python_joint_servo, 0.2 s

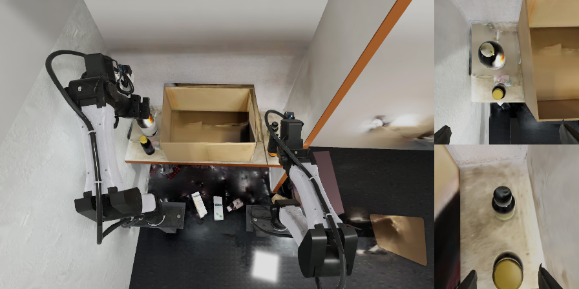R joints 4 54 35 -31 7 8, 275 -226 498, 66 -6 -75, -10 -100 -1, 50. L joints 13 76 98 -85 6 12, 268 274 674, 46 1 -89, -1 -100 -1, 92. Camera -154 -14 1269, 46 3 -89, 4 -100 -1
right.servo_j([0.078, 0.941, 0.617, -0.536, 0.117, 0.141])
right.gripper.move(0.050)
left.servo_j([0.226, 1.328, 1.704, -1.481, 0.106, 0.216])
left.gripper.move(0.092)

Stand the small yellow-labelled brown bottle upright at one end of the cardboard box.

right.servo_j([0.065, 0.961, 0.580, -0.483, 0.109, 0.130])
right.gripper.move(0.049)
